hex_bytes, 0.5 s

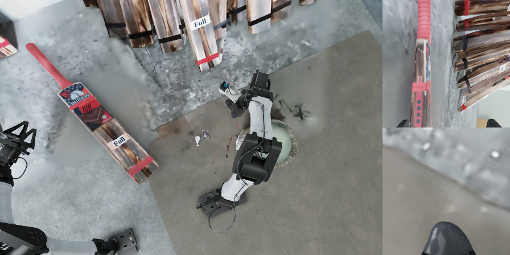R 184 904 269, -29 93 21, 62 2 78, 30. L -614 780 137, 28 32 91, 22 -94 26, 65. Camera 947, 0 98 18, 100 0 0

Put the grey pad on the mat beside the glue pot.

7BD7F38A7800800800BAE8008008008008008004F0
